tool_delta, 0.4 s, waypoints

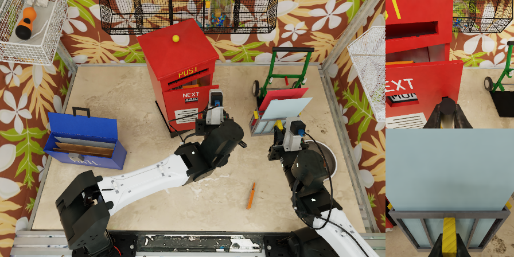R 252 655 326, -9 21 97, 100 1 9, 12. L 49 597 377, 0 21 98, 100 0 0, 17. Camera 855, -1 89 45, 100 2 0

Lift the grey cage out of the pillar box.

R492501501499497500488 L507497526526501494494
